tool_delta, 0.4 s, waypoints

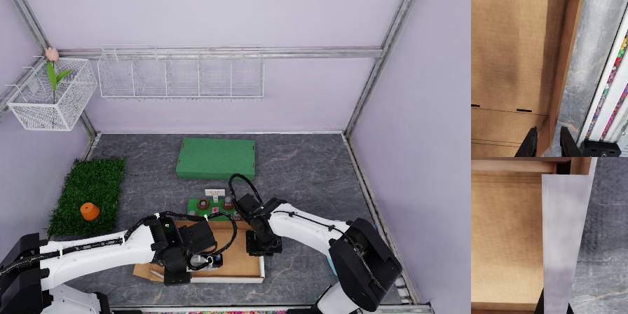R 82 831 315, -2 100 -2, 100 2 -1, 8. L -148 782 242, -2 100 4, 10 4 -99, 21. Camera 864, 0 76 65, 100 0 0

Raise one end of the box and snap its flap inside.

R501506514497499503492 L487482483501502459492
